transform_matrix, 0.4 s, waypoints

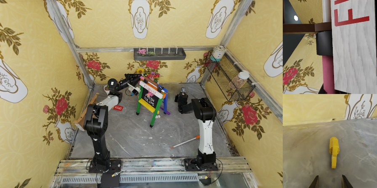R 571 -302 32, 91 -24 -35, -24 -97 3, 31. L 461 73 371, 32 -91 27, 26 -19 -95, 17. Camera -140 64 889, 65 0 -76, -1 -100 -1
right matrix: 0.347 -0.244 0.906 0.571 -0.062 -0.969 -0.238 -0.302 0.936 0.027 -0.351 0.032; gripper: 0.031
left matrix: -0.909 0.261 0.324 0.461 -0.377 -0.186 -0.907 0.073 -0.177 -0.947 0.268 0.371; gripper: 0.017

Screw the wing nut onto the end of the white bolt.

right matrix: 0.299 -0.264 0.917 0.577 -0.086 -0.964 -0.250 -0.307 0.950 -0.004 -0.311 0.043
left matrix: -0.909 0.262 0.325 0.461 -0.379 -0.187 -0.907 0.074 -0.177 -0.947 0.269 0.371; gripper: 0.014
